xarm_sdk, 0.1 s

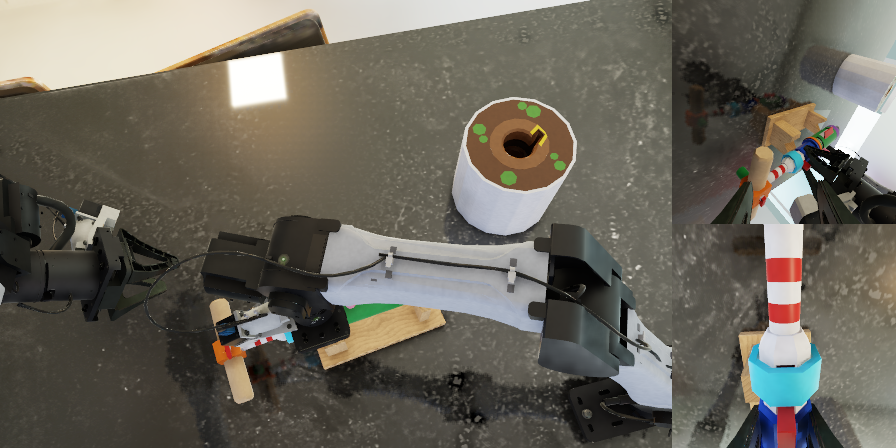R 195 50 110, 4 3 -100, 100 8 4, 30. L 285 224 169, 3 -74 -67, 30 -63 71, 45. Camera 5 8 844, 39 -2 -92, -24 -97 -8
right.set_servo_cartesian([195.4, 50.5, 109.9, 177.7, -1.5, 94.4])
right.set_gripper_position(274)
left.set_servo_cartesian([284.8, 223.8, 168.7, 133.4, 11.6, 13.4])
left.set_gripper_position(414)

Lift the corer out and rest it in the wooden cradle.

right.set_servo_cartesian([191.5, 47.1, 105.0, 178.8, -0.3, 94.4])
right.set_gripper_position(0)
left.set_servo_cartesian([284.7, 223.8, 168.6, 133.4, 11.6, 13.4])
left.set_gripper_position(420)
